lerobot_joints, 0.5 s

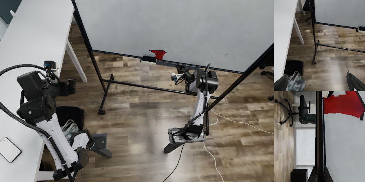R joints -16 135 53 81 -43 -90, 511 -338 -2, 89 46 -2, 2 -1 100, 9. L joints 21 55 95 -78 21 16, 207 329 330, 82 -6 -57, -7 -100 0, 91. Camera -183 23 896, 49 -3 -87, -7 -100 0
{"right_j1.pos": -16.3, "right_j2.pos": 135.5, "right_j3.pos": 52.9, "right_j4.pos": 80.6, "right_j5.pos": -43.0, "right_j6.pos": -89.9, "right_grip.pos": 10, "left_j1.pos": 21.3, "left_j2.pos": 54.9, "left_j3.pos": 94.8, "left_j4.pos": -78.3, "left_j5.pos": 21.0, "left_j6.pos": 15.6, "left_grip.pos": 99}

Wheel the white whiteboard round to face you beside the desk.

{"right_j1.pos": -15.6, "right_j2.pos": 134.3, "right_j3.pos": 49.8, "right_j4.pos": 81.9, "right_j5.pos": -48.0, "right_j6.pos": -90.5, "right_grip.pos": 0, "left_j1.pos": 21.3, "left_j2.pos": 54.9, "left_j3.pos": 94.8, "left_j4.pos": -78.3, "left_j5.pos": 21.0, "left_j6.pos": 15.6, "left_grip.pos": 100}
